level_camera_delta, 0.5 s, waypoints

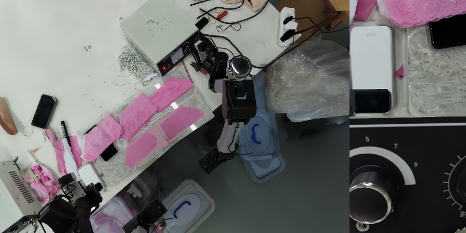R 88 883 429, -64 27 72, 75 2 66, 0. L -321 741 -179, -23 91 34, 84 1 54, 22. Camera 937, 0 99 12, 100 0 0

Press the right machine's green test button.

R495501505500500500500 L500500500500500500501
